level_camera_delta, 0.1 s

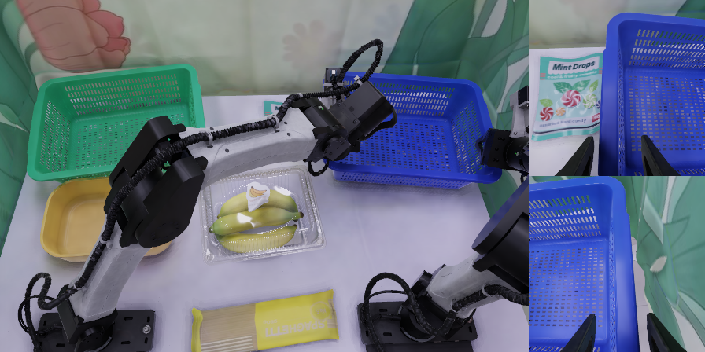R 446 661 452, 0 74 67, 99 9 -10, 45. L 130 651 485, 12 72 68, 99 -10 -8, 44. Camera 768, 0 87 50, 100 0 0

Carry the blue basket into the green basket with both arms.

R500500500500500500499 L495516497498499503501
